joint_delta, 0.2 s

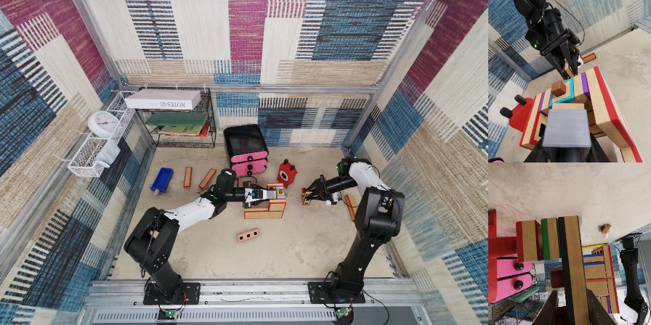R joints -11 113 89 -82 -53 77, 342 -236 136, -3 81 -58, -99 5 12, 27. L joints -34 96 56 18 45 48, 311 -48 188, 14 -96 -25, -87 1 -50, 31. Camera -105 47 911, 63 -1 -78, -1 -100 1

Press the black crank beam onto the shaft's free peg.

R500500501499501500473 L518567550458569421469
